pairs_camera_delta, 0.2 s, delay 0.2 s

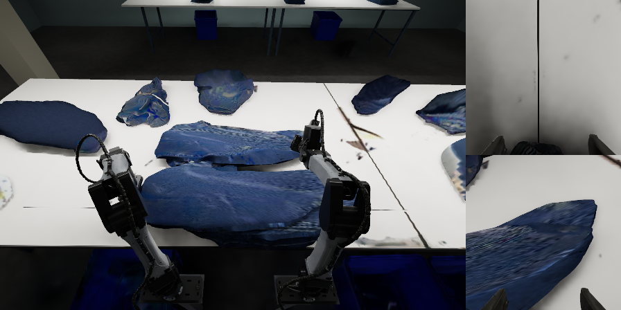R 318 -59 924, 19 -29 94, 94 32 -9, 62. L -414 177 858, -10 68 73, -3 -74 68, 69. Camera 850, 1 -66 -75

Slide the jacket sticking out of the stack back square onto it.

R: position x=+0 y=+0 z=+0 rotation rx=+0.1 ry=+0.0 rz=+0.0 grip=-1 | L: position x=+18 y=-2 z=+0 rotation rx=+0.2 ry=+2.2 rz=-2.0 grip=-1
